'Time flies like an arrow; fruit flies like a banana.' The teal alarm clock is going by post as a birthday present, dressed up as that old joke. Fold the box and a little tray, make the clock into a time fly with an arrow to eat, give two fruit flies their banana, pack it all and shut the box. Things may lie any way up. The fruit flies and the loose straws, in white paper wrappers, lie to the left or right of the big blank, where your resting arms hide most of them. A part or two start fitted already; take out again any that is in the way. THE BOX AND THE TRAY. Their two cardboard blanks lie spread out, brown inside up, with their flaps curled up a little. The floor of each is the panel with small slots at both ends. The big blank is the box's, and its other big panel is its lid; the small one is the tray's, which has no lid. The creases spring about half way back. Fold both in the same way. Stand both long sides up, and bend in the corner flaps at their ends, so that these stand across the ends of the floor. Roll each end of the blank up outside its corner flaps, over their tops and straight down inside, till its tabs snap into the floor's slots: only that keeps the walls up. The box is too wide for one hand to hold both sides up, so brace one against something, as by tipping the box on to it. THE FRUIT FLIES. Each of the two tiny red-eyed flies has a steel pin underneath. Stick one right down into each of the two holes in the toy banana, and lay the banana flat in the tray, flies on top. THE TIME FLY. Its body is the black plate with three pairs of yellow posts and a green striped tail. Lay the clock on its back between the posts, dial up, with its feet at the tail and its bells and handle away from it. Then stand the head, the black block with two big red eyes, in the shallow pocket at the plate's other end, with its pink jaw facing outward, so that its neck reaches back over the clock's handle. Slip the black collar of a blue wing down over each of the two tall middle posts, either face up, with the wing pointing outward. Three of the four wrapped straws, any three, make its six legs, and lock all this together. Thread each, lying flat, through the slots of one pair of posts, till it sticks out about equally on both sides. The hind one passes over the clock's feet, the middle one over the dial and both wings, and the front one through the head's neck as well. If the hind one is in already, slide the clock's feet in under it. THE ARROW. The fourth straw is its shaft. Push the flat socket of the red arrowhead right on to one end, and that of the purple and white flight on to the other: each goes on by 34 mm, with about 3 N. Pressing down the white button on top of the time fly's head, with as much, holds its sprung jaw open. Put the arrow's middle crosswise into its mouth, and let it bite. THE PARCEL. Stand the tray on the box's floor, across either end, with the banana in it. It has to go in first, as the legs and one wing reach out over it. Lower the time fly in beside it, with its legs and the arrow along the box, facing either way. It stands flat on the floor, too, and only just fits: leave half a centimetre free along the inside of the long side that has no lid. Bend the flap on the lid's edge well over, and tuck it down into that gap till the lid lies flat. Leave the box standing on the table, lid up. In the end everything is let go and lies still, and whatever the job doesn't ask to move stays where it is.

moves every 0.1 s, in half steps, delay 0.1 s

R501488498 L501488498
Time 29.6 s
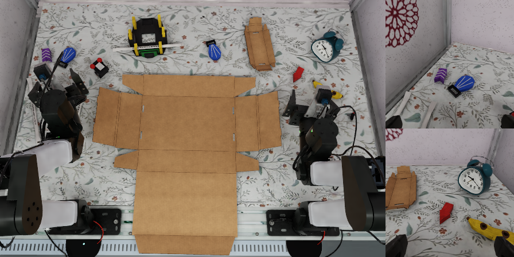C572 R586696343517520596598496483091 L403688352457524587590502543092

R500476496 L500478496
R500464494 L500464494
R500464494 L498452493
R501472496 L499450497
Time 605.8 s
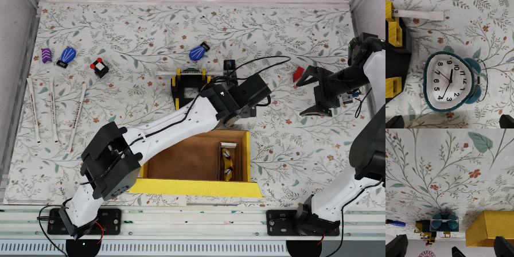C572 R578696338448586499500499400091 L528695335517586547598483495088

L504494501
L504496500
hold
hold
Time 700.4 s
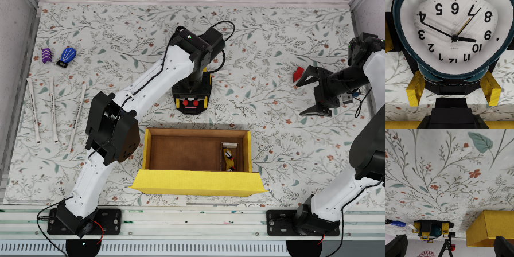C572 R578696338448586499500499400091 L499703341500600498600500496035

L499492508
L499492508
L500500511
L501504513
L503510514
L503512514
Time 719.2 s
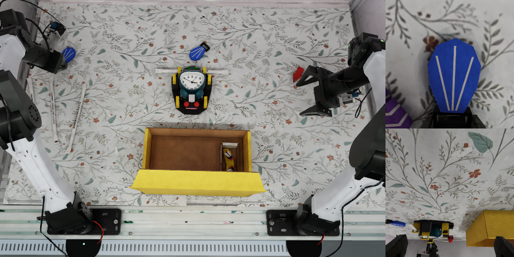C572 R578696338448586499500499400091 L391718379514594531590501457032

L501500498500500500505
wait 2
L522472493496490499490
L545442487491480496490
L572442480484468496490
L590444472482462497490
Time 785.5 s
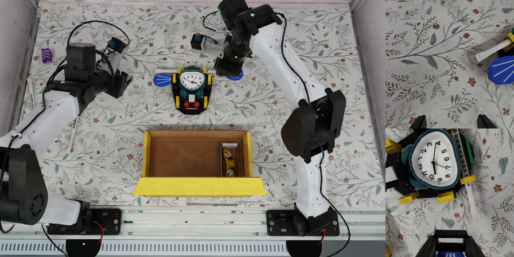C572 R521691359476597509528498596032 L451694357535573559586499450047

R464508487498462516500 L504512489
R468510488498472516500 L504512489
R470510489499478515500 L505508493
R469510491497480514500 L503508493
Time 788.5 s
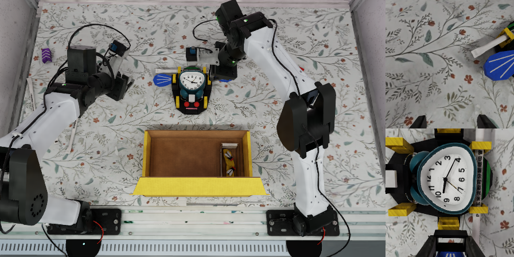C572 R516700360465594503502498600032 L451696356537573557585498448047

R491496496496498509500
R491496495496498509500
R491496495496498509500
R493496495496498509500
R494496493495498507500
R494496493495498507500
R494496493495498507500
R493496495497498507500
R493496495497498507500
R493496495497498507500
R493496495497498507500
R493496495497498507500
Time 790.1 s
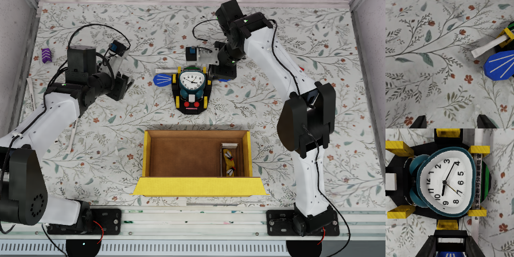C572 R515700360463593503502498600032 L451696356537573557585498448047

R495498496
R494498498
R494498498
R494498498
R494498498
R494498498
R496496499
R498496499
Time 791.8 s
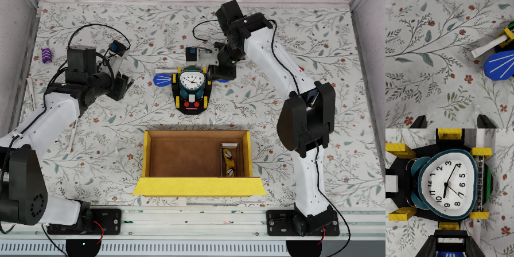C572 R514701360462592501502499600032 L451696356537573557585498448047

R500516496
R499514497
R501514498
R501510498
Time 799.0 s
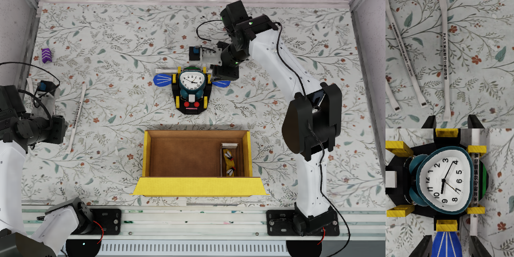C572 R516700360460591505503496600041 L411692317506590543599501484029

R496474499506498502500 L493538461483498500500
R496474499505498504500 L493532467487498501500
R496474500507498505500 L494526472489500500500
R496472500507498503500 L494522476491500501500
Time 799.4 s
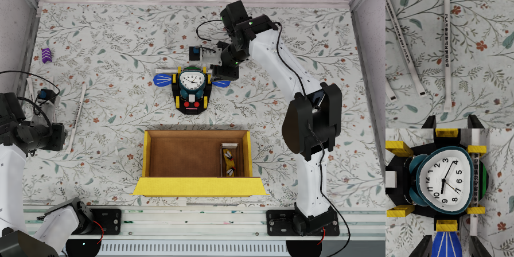C572 R516700360460591505503496600041 L409696312505592538599500486029

R496474499507498503500 L493520480491500501500
R496474499506498502500 L494520481491500501500
R496474499505498504500 L493518485493500502500
R496476499505498504500 L496516488493500502500
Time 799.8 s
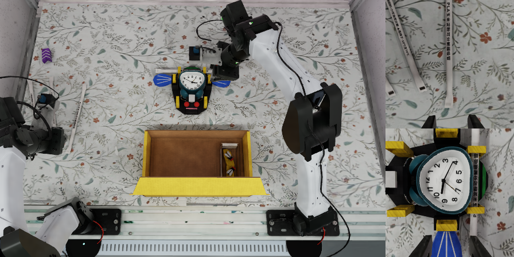C572 R516699360460591505503496600041 L408698310505593536599500487029

R496474499506498502500 L497510490
R496474499506498502500 L498508493
R496474499505498504500 L498508493
R496474500507498505500 L498508493
R496474500507498503500 L499508491
R496474500506498502500 L499508491
R496476499506498502500 L501506492
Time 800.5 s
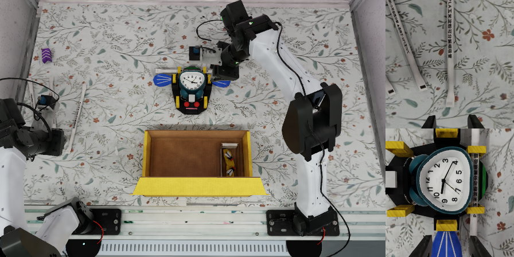C572 R516699360460591505503496600041 L408699309504593535599500487029

R496474499505498504500 L500506494
R496474500507498505500 L500506494
R496474500507498505500 L500506494
R496474500506498502500 L500506494
R496476499506498502500 L500506494
R496476499506498502500 L503520499
R496474500507498505500 L505536504
R496474500505498504500 L505548510
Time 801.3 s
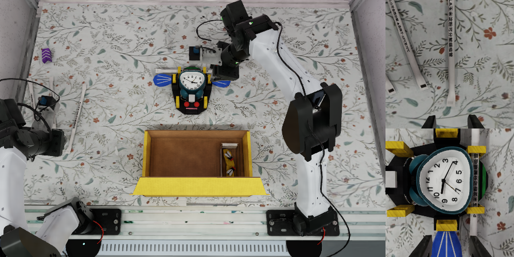C572 R516699360460591505503496600041 L407701309504594534599501487029

R496476499506498502500 L502548518
R496476499506498502500 L500540523
R496474500507498505500 L499532525506496500500
R496474500505498504500 L499526525506496500500
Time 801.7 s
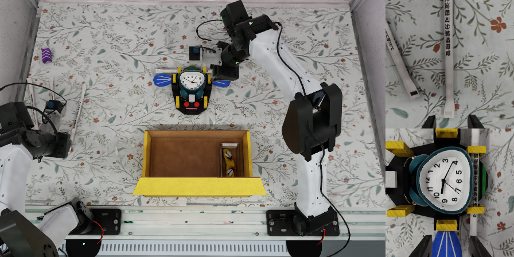C572 R516699360460591505503496600041 L408709309505595531599500486029

R496476499506498502500 L499516519504496500500
R496476499506498502500 L500514517
R496474500507498505500 L501514515
R496474500507498505500 L504518512
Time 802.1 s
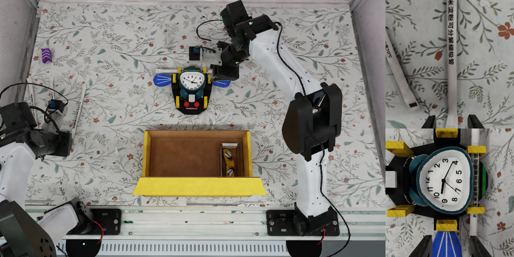C572 R516699360460591505503496600041 L407711311504594533599500487029

R496476499505498504500 L505520510
R496476499506498502500 L505520510
R496476499506498502500 L503514510
R496476499505498504500 L503508510
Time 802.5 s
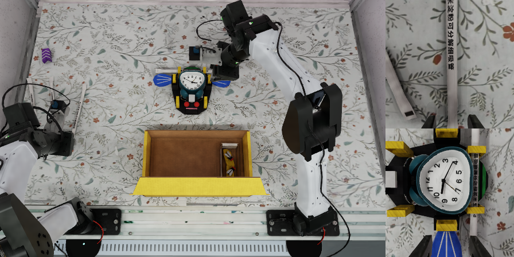C572 R516699360460591505503496600041 L408714312504594533599500487029

R496474499505498504500 L503504508
R496476499506498502500 L504504506
R496476499506498502500 L503504503
R496474500505498504500 L504504501
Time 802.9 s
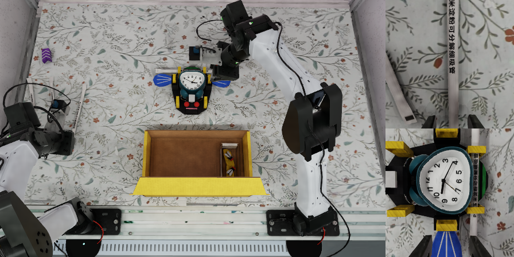C572 R516699360460591505503496600041 L408715313504594534599501487029

R496474500505498504500 L504504501
R496474500507498505500 L504504501
R496474500507498505500 L504504501
R496474500506498502500 L504504501
R496476499506498502500 L504504501
R496476499505498504500 L504504501
R496474500507498505500 L504502501
R496474500505498504500
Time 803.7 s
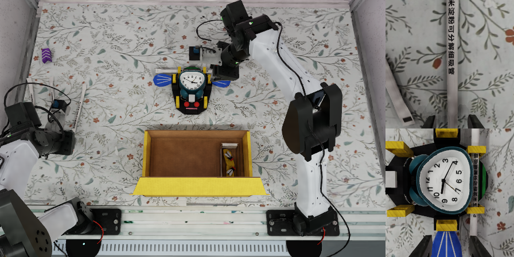C572 R516699360460591505503496600041 L408715313504594533599500487029

R496476499506498502500
R496474499506498502500
R496474500507498505500 L501506503
R496474500507498505500 L500512504
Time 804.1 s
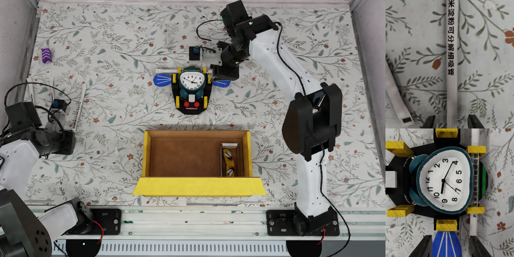C572 R516699360460591505503496600041 L408715313504594533599500488029

R496474500506498502500 L500514504
R496476499506498502500 L500514504
R496476499505498504500 L500510506
R496474500507498505500 L500506506
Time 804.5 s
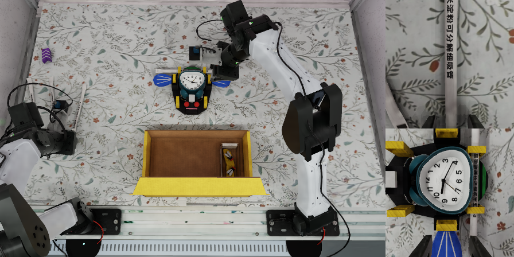C572 R516699360460591505503496600041 L408717313505594533599499488029

R496474500505498504500 L498504506
R496476499506498502500
R496476499506498502500
R496474500505498504500
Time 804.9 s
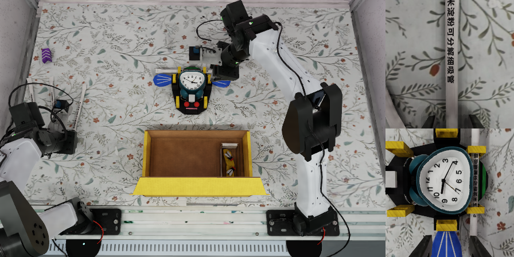C572 R516699360460591505503496600041 L408718314504594533599500488029

R496474500505498504500
R496474500507498505500
R496474500507498503500
R496476500506498502500
R496476499506498502500
R496476499505498504500
R496474500505498504500
R496474500506498502500
R496474500507498505500 L501500498500498500495
R496474500507498505500 L500500500500498500495
R496476500505498504500 L501500498500498500495
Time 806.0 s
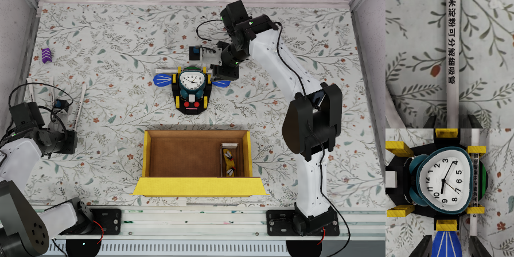C572 R516699360460591505503496600041 L408718314504594534599500488027

R496476499506498502500 L503500499500500500495
R496476499506498502500 L503500499500500500495
R496474499505498504500 L503500499500500500495
R496476499505498504500 L503500497500500500495
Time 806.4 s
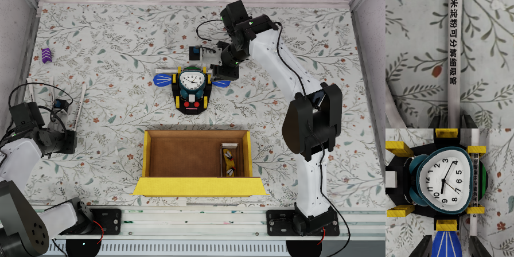C572 R516699360460591505503496600041 L408718314504594534599500489019

R496476500505498504500 L503500497498500499495
R496474500507498503500 L503500497498500499495
R496474500506498502500 L503500497498500499495
R496474500505498504500 L503500497498500499495
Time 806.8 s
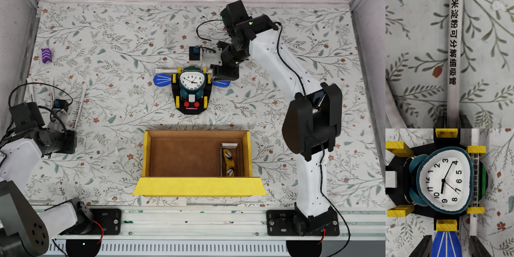C572 R516699360460591505503496600041 L408718314503594534599500489013

R496474499505498504500 L503500497498502499495
R496474500507498505500 L503500497498502499495
R496474500507498505500 L503500497498502499495
R496476500505498504500 L503500497498502499508
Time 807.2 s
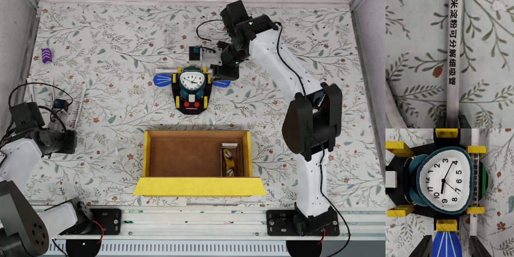C572 R516699360460591505503496600041 L408718314503594534599501489010

R496476499506498502500 L503500497
R496476499506498502500 L503500497
R496476499505498504500 L503500497
R496476499505498504500 L503500497
R496476499505498504500 L503500497
R496476499506498502500 L503500497
R496474499506498502500 L503500497
R496476499506498502500
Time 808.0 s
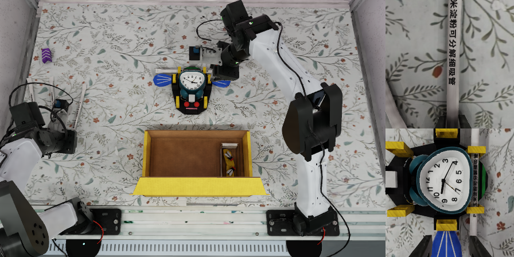C572 R516699360460591505503495600041 L408718314503594534599501489010

R496480500505498504500
R496480500505498504500
R496482499
R496482499
R497482497
R497484497
R497484497
R497484497
R497484497
R497486497
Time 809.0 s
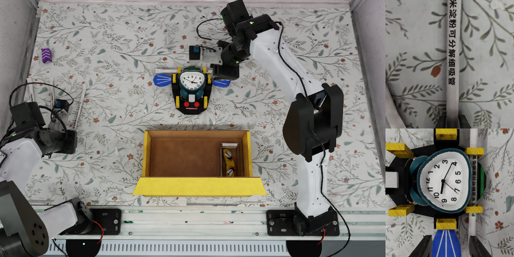C572 R516698360459591506503495600041 L408718314503594534599501488010

R497484497
R497484497
R497484497
R497486497
R497484497
R497486497
R497490497
R497494497
R497494497
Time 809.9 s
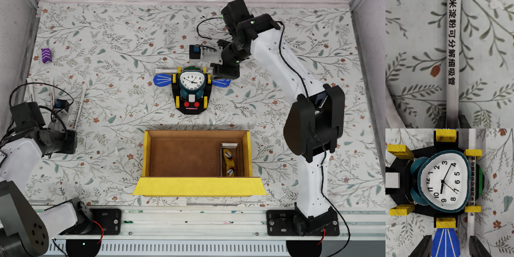C572 R516697360459591507502494600041 L408718314504594533599500488010

R497494497
R497494497
R497494497
R497496497
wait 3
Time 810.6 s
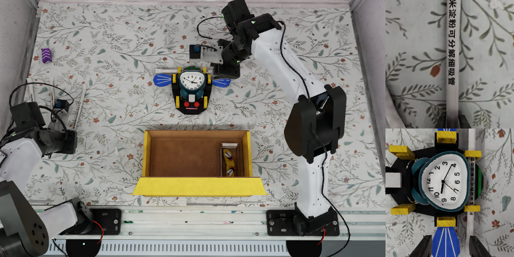C572 R516696360459591507502493600041 L408718314504594533599500488010

hold
R501478498498498512500 L499456502500502500500
R503452499498498523500 L501414503500504500500
R507452498498498533500 L503410516501520503500
R509456499497498542500 L505430527502534505500
R506476496496496545500 L510474523494546504500
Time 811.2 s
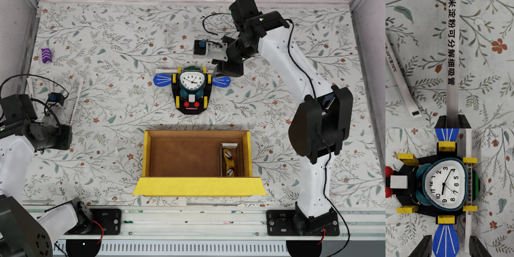C572 R517692360450586506503494600041 L408707315505594534599500484010

R499494497494494549500 L513496522490552505500
R496506499496494550500 L510498530494554504500
R496506500497494552500 L509492538500556506500
R494518504502496550500 L509490540504556506500
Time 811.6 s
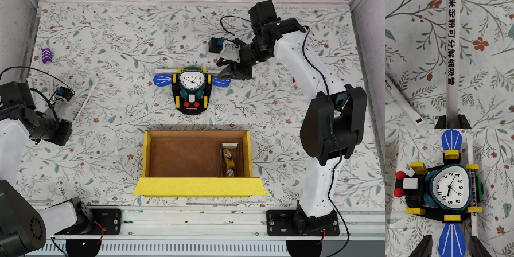C572 R520693358432574502503501600041 L410706318512596525592498461010

R493530508506496547500 L510492540504558506500
R490522509506496534500 L510494540503556503500
R488504515509496523500 L510494540503558503500
R487494517508496514500 L510494540504558501500
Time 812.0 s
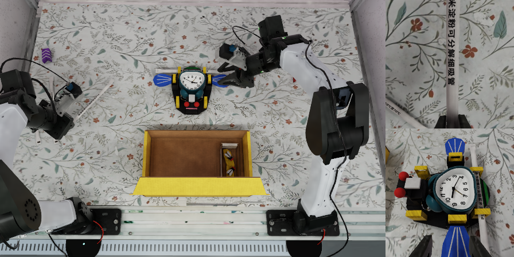C572 R520698358420560501503502600041 L412705323518596520579498438010

R492502510502498507500 L512494537504558501500
R496506505 L514496535504556500500
R496508505 L514496535505556498500
R496508505 L517498534505556498500
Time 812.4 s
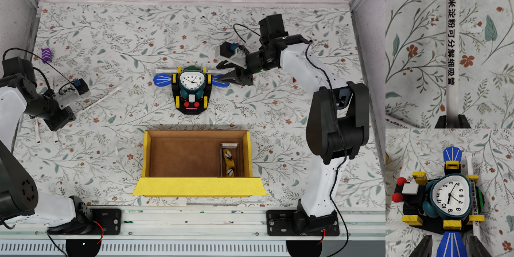C572 R519696359418557502502499600041 L413704328523596515559498419010

R496508505 L517498534506558496500
R496508505 L518498532506558496500
R496508505 L518498532505558493500
R498508506 L518502530505558493500
